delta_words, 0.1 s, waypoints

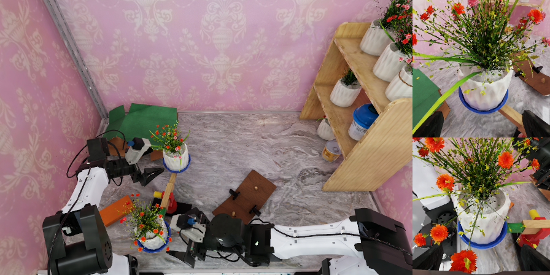R -87 704 213, -91 36 20, 21 1 98, 92. L -177 701 461, 82 34 46, 50 -1 -87, 92. Camera 891, 0 78 62, 100 0 0

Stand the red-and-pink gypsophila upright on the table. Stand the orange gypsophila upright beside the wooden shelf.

R left 18 away 5 cw 1 L right 16 down 2 away 9 tipaway 0
